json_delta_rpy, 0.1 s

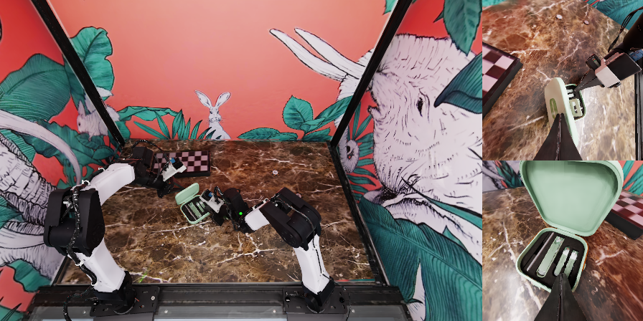R 324 73 30, 37 77 -51, 90 -43 0, 0. L 363 168 124, 14 -71 -69, -88 -42 25, 0. Camera -105 -49 869, 64 -2 -77, -1 -100 2

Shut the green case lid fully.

{"right": {"position": {"x": 0.8, "y": 0.4, "z": 11.8}, "rotation": {"roll": -0.1, "pitch": -0.1, "yaw": -0.2}}, "left": {"position": {"x": -1.9, "y": -2.2, "z": -2.5}, "rotation": {"roll": 0.2, "pitch": 0.0, "yaw": 0.0}}}
